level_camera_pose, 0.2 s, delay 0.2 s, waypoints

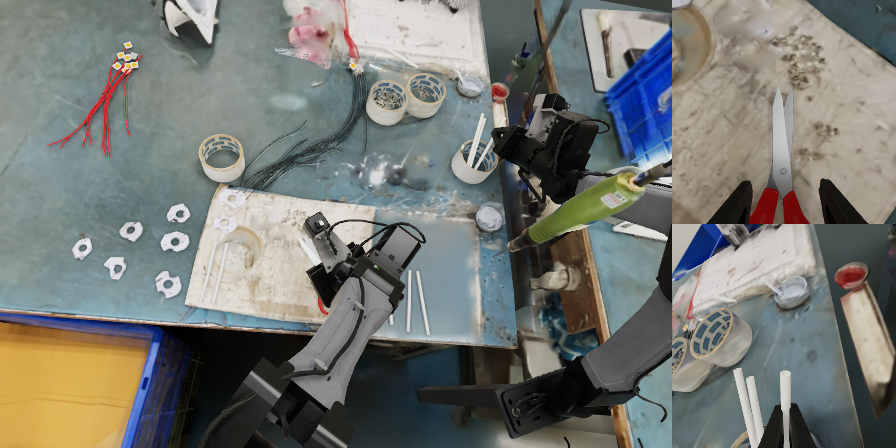R 438 677 517, -20 53 82, 90 42 -6, 5. L 69 712 216, -28 85 45, 82 -3 57, 50. Camera 755, 11 92 39, 99 -12 0
R610669379480553582590542494005 L517678304472585545582497557050

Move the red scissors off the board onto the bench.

R610669379480553582590543494002 L516686304474586543583498555050
